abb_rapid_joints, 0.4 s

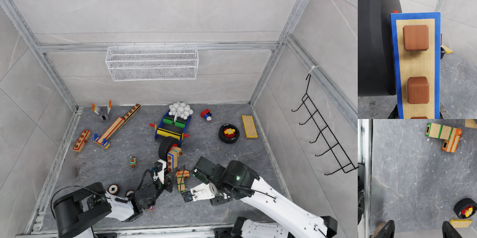R joints 54 67 78 -92 12 -51, 136 -178 228, 25 -1 -97, 94 24 24, 52. L joints -62 102 27 68 -24 -19, 262 -34 123, 79 -60 -12, -56 -78 28, 31. Camera -67 -30 912, 61 -4 -79, -5 -100 2
T_ROB_R: MoveAbsJ [54.1,67.3,78.5,-92.4,12.2,-51.2], vmax, fine, tool0;
T_ROB_R: g_MoveTo 52.1;
T_ROB_L: MoveAbsJ [-62.0,102.4,26.9,67.8,-24.1,-18.9], vmax, fine, tool0;
T_ROB_L: g_MoveTo 31.3;

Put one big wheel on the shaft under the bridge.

T_ROB_R: g_MoveTo 53.0;
T_ROB_L: MoveAbsJ [-66.9,105.1,29.7,70.1,-38.9,-39.1], vmax, fine, tool0;
T_ROB_L: g_MoveTo 0.0;
